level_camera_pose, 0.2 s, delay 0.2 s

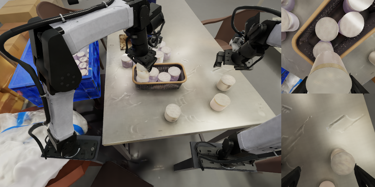R 386 433 429, 8 92 39, 98 -1 -20, 91. L 1 400 411, 10 99 11, 74 0 -68, 66. Camera 562, -2 83 55, 100 3 0
R596608357508592539598499480091 L500600353510599511574500432066

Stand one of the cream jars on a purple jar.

R609608354498590543600499508092 L498605355508599509575500434048
